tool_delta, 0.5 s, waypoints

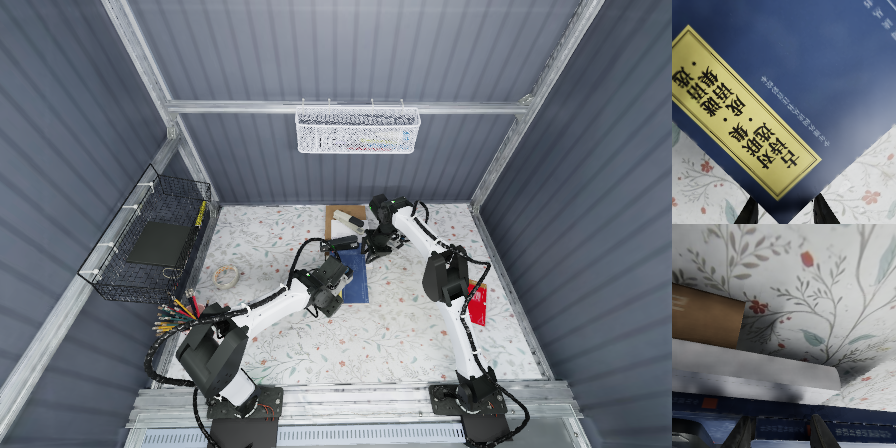R 106 830 524, -39 91 -15, 33 -2 -94, 33. L -20 830 354, 22 95 24, 72 1 -69, 33. Camera 913, 0 78 63, 100 0 0

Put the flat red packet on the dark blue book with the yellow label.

R505494487503504500523 L491504492498498500520
